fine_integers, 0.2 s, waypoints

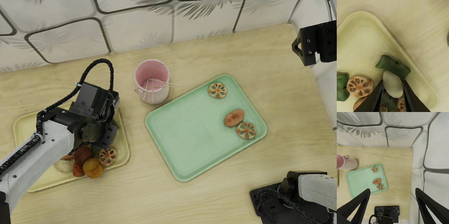R 282 -371 305, 48 -2 -88, -1 -100 2, 94. L 286 125 17, 15 -12 -98, -61 -79 1, 38. Camera 57 -3 797, 30 -8 -95, -25 -97 0
28160,-37134,30455,30250,-107,7768,9385,28623,12492,1748,28995,-9801,2724,3794

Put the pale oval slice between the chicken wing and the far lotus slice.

28150,-37132,30472,30249,-116,7775,9400,28638,12564,2905,29069,-9837,2702,3310
